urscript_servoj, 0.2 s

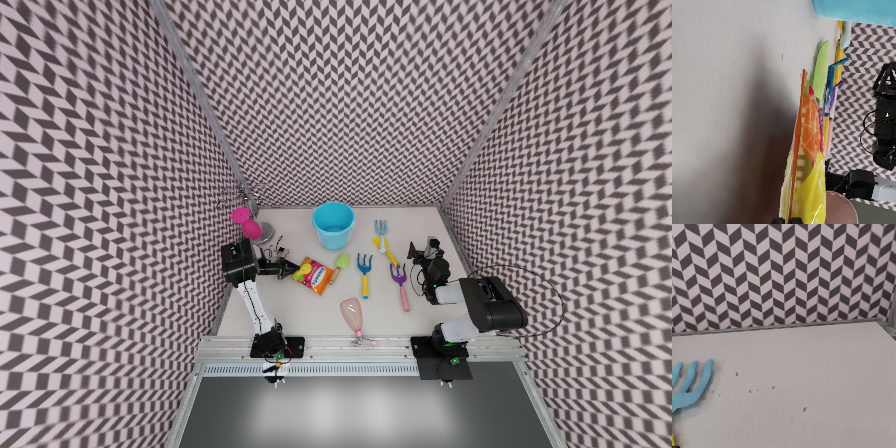R joints 3 88 14 69 7 2, 378 -308 137, 99 -8 -11, -8 -100 -2, 93. L joints 23 127 68 -64 69 35, 320 269 32, 17 -94 -30, 8 -29 95, 4. Camera -113 67 888, 64 1 -77, 0 -100 -2
servoj([0.0439, 1.5393, 0.2461, 1.2014, 0.1257, 0.0329]) # right
rq_move(0) # right
servoj([0.4020, 2.2208, 1.1816, -1.1121, 1.2049, 0.6122]) # left
rq_move(245) # left

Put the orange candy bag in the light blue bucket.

servoj([0.3906, 2.0732, 1.1354, -1.0231, 1.1255, 0.5130]) # left
rq_move(255) # left
